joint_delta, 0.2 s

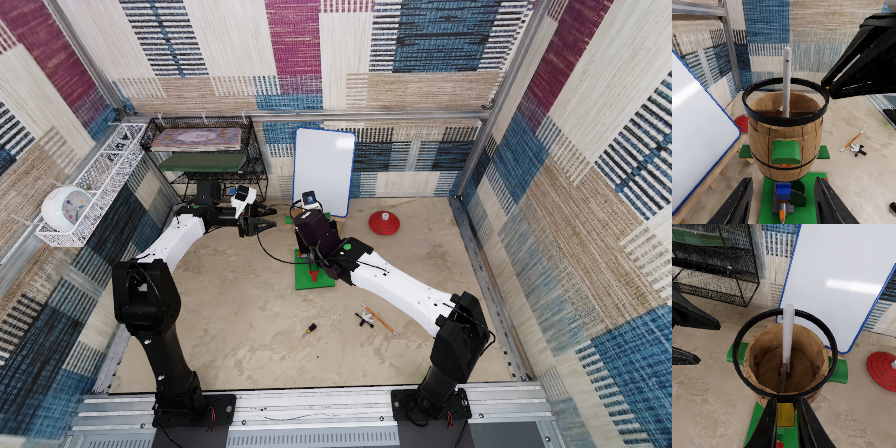R joints 48 96 87 -24 28 15, 391 -3 278, 84 24 -48, 28 -96 2, 11. L joints -3 115 96 -30 78 49, 443 114 250, 7 -99 -15, -100 -7 -1, 45. Camera -107 -65 902, 62 -1 -78, -2 -100 -1

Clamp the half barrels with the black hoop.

R501504493514514509489 L500500500500500500501
